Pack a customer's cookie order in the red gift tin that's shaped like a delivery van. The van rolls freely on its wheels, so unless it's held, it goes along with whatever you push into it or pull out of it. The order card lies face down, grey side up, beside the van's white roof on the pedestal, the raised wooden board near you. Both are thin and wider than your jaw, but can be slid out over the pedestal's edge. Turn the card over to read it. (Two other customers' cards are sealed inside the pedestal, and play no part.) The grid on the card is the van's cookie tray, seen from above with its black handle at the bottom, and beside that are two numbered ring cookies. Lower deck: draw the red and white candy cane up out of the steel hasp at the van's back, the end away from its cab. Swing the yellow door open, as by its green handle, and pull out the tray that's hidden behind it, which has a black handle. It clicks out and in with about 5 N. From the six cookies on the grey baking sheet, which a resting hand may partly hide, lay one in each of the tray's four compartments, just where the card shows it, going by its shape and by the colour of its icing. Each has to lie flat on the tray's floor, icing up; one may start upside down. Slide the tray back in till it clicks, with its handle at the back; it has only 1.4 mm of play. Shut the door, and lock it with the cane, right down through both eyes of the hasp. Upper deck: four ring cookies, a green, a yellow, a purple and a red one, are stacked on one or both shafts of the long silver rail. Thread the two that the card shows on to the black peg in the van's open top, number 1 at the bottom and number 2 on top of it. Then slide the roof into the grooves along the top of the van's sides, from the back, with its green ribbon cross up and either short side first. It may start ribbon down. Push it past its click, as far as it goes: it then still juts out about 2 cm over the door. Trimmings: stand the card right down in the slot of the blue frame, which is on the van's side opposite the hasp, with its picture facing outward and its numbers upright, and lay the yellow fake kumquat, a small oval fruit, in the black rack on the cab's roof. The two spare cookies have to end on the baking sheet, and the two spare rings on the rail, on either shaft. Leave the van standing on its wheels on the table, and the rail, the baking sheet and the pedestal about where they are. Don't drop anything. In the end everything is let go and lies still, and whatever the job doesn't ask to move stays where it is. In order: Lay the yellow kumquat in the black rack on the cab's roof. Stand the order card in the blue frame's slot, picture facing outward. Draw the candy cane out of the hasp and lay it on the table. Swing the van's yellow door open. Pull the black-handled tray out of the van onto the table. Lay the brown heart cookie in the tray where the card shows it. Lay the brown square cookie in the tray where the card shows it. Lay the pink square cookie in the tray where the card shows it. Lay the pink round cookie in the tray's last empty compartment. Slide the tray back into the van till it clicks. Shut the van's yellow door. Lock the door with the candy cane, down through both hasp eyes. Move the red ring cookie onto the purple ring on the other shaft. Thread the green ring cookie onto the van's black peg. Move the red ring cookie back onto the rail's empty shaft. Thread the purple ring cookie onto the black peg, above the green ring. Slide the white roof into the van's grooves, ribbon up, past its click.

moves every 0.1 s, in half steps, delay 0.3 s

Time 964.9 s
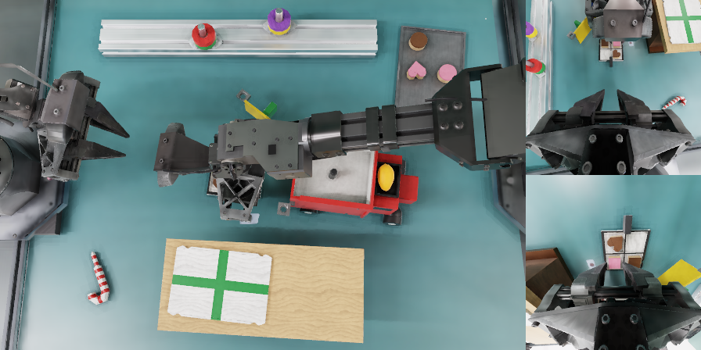C577 R484700292501600500513500599033 L438680305566574489484500401026

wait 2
R500474500
R500446500
R507420507
R514394511
R527374522501502506500
R542370531
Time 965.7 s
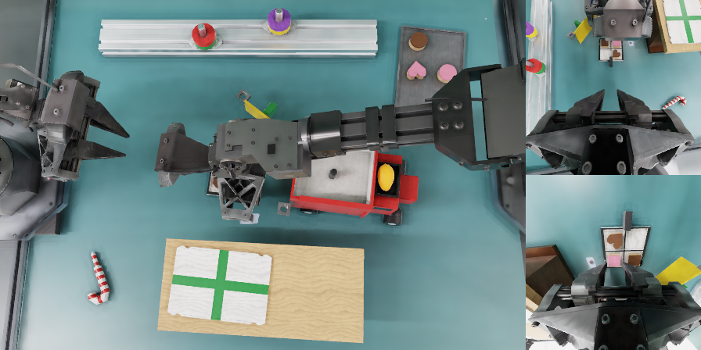C577 R485699292504600500513499599033 L438680305566574489484500401026

R555372540501506503500
R564376545501506503500
R576390548
R584402551
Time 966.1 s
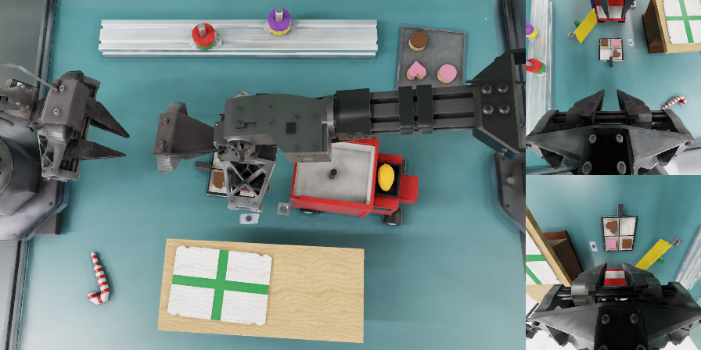C577 R490680294503600500513500599033 L438680305566574489484500401026

R584426551502502501504
R580448549
R578464545501502498500
R576478544
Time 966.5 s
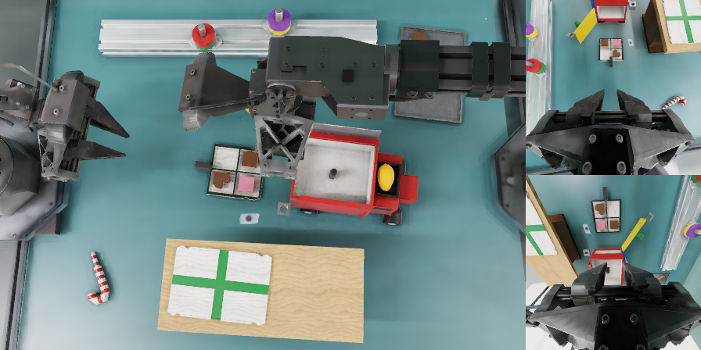C577 R502663302502600500514500599034 L438680305566574489484500401026

R580486546499500497500
R580492546
R580496546
R579498543500504500500
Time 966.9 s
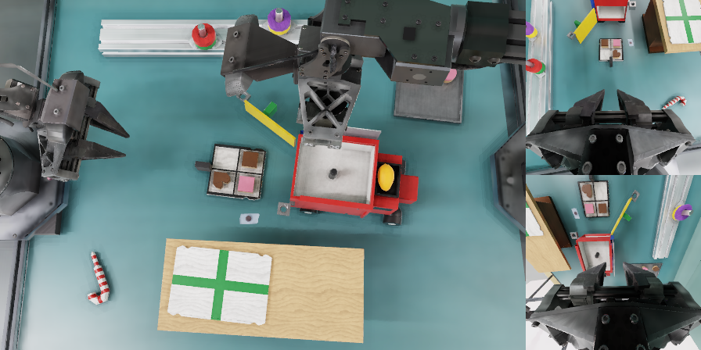C577 R516657310503600500513499599037 L438680305566574489484500401026

R579500543
R579502543502506501500
R578504545501508503500
R578506545501508503500
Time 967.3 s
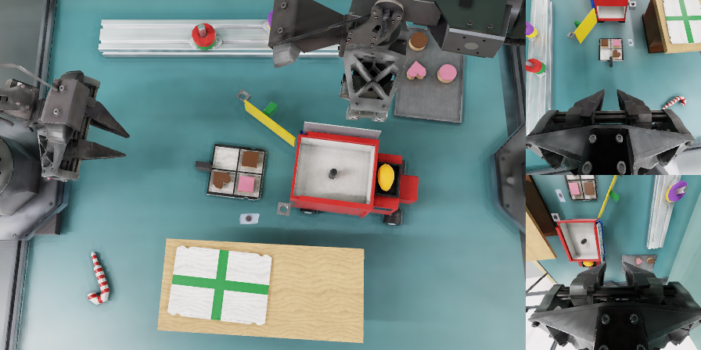C577 R528656317503600500513500599037 L438680305566574489484500401026

R577518542501508503500
R577526539501510503500
R575532538502510501500
R569542537500508500505
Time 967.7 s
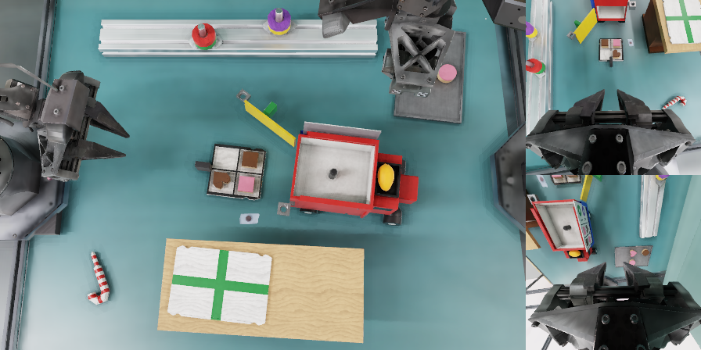C577 R541656325501600501516499599037 L438680305566574489484500401026

R564552534500508500505
R562560533500508500500
R556568528500506500500
R550572525
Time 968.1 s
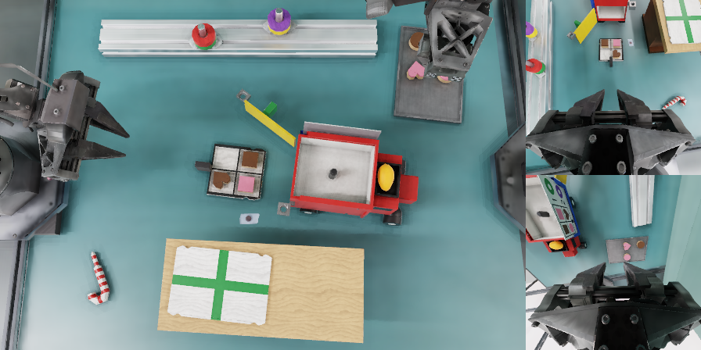C577 R553661331499600502521498598040 L438680305566574489484500401026

R547576523498504499500
R546578520497506498500
R546584517495506497500
R541582514494504494500
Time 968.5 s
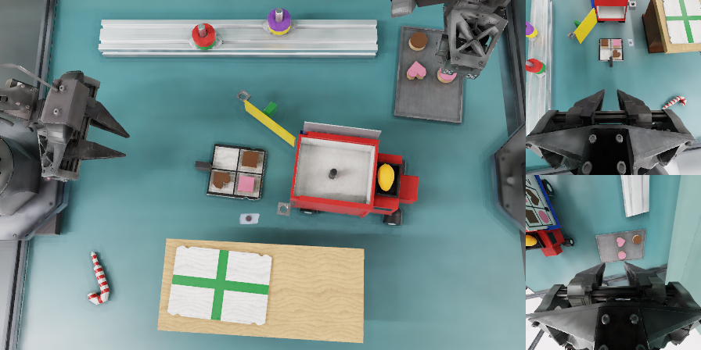C577 R561671337498600503523497597041 L438680305566574489484500401026

R531562508496504495500
R522554502495504497500
R519552500495502497500
R516550501495502497500
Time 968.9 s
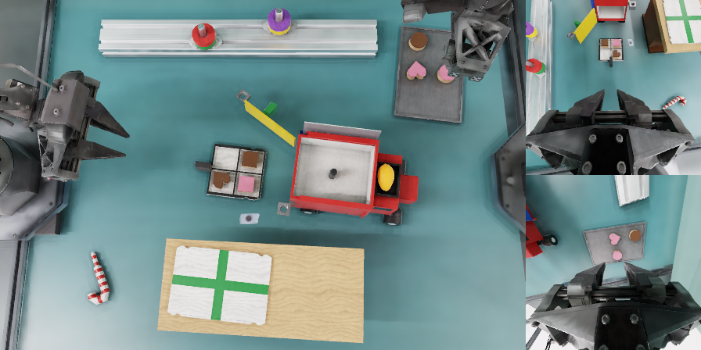C577 R568684341499600503525498597041 L438680305566574489484500401026

R514546497495502497500
R514540497495502497500
R512536496495502497500
R513532494495502497500
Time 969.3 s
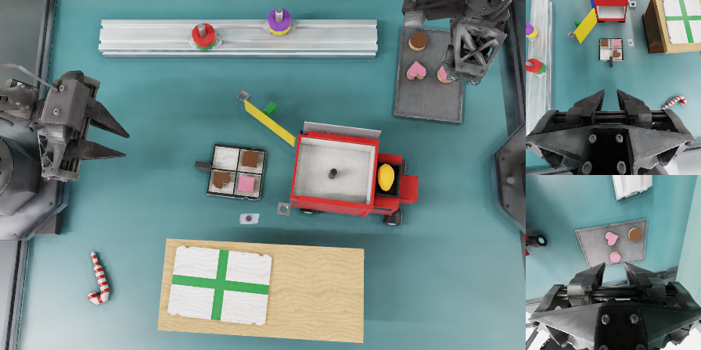C577 R570690342499600503526498597041 L438680305566574489484500401026

R513532494495502497500
R514530492496502495500
R513530494496502495500
R512524493495502497500
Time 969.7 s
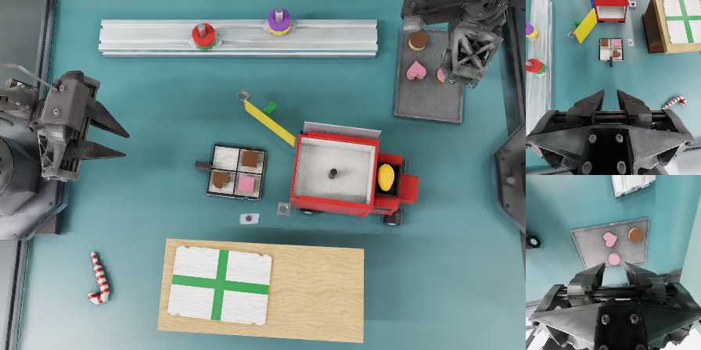C577 R570693343499600503526498597041 L438680305566574489484500401026

R511518490495502497500
R511516490495502497500
R510514492495502497500
R510514492
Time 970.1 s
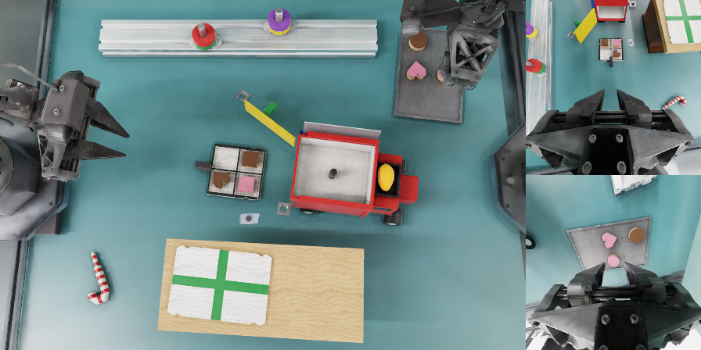C577 R571695343499600503526498597041 L438680305566574489484500401026

R511514490495502497500
R507510493
R504504498
R503504499
hold
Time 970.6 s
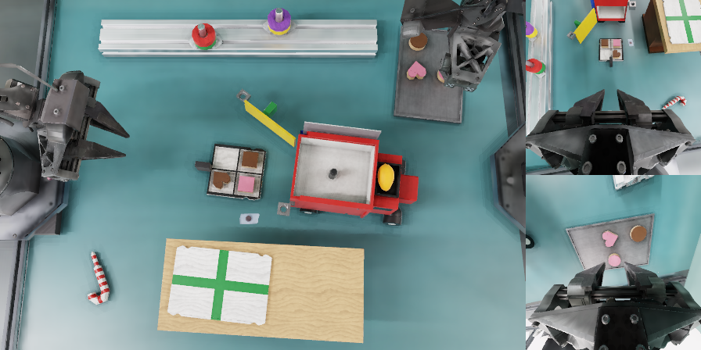C577 R572697342500600501526499596041 L438680305566574489484500401026

hold
hold
hold
R503506499
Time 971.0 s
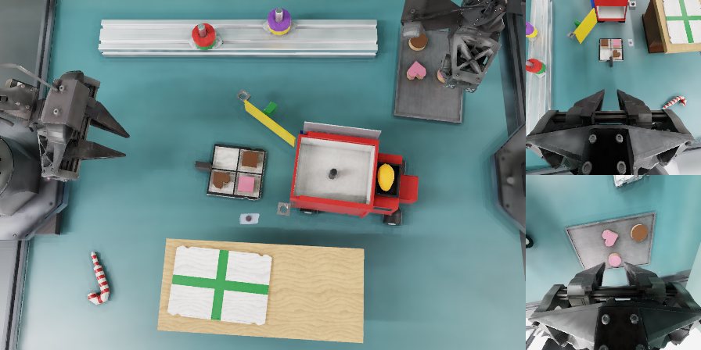C577 R572697342500600501527499596041 L438680305566574489484500401026

R503512499
R503514499
R500514500
R500516500
R500516500
R500510500
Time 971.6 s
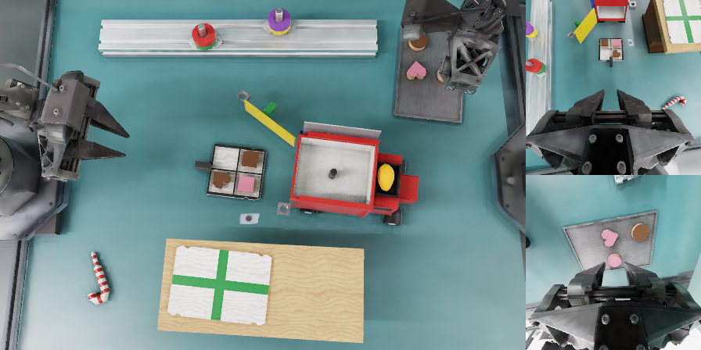C577 R572699342500600501527499596041 L438680305566574489484500401026

R500504500
hold
hold
hold
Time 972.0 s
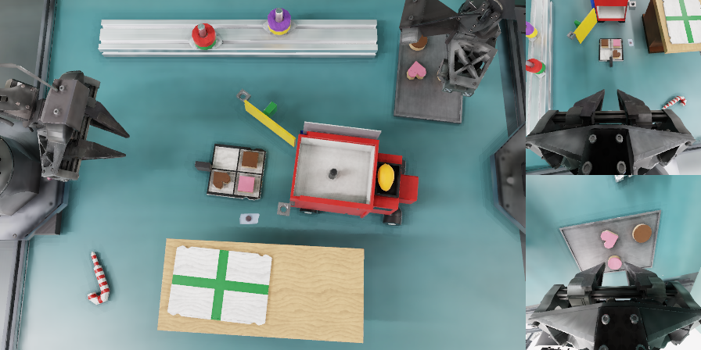C577 R572701342500600501527499596041 L438680305566574489484500401026

hold
R500500500500500500475
R500500500500500500475
R500500500500500500485
R500500500500500500488
R500500500500500500488
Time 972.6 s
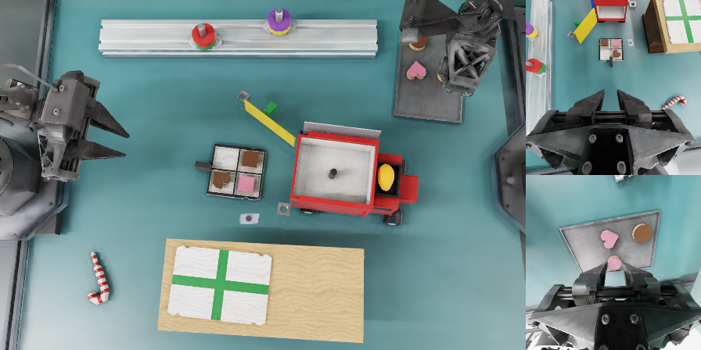C577 R572701342500600501527499596029 L438680305566574489484500401026

R500500500500500500488
R499474502
R498448499
R482418498503494502490
R467402500505490503490
R448390493505482503490
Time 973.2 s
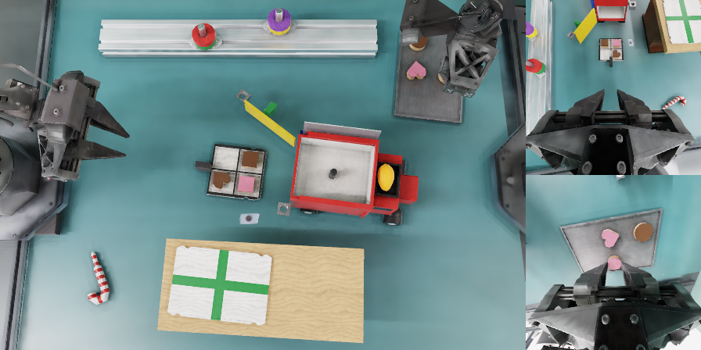C577 R573699340502600499527501596029 L438680305566574489484500401026

R436382485507478504490
R427380480505474503490
R421380478503474502490
R410390474502472501490
